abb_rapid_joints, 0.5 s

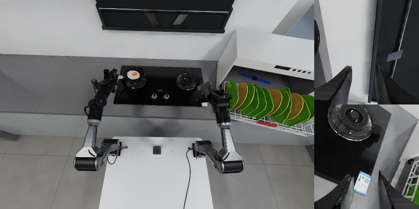R joints 4 56 -65 -7 57 -20, 272 -292 203, 73 -6 -68, 29 -88 38, 30. L joints 0 56 -59 -41 19 -53, 331 245 301, 97 -19 -13, 13 -2 99, 30. Camera -177 6 865, 48 0 -88, 1 -100 1
T_ROB_R: MoveAbsJ [4.4,55.7,-65.0,-7.4,57.4,-19.6], vmax, fine, tool0;
T_ROB_R: g_MoveTo 29.8;
T_ROB_L: MoveAbsJ [-0.5,55.7,-58.9,-40.6,18.8,-53.3], vmax, fine, tool0;
T_ROB_L: g_MoveTo 30.1;

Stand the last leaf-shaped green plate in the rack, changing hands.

Stop;
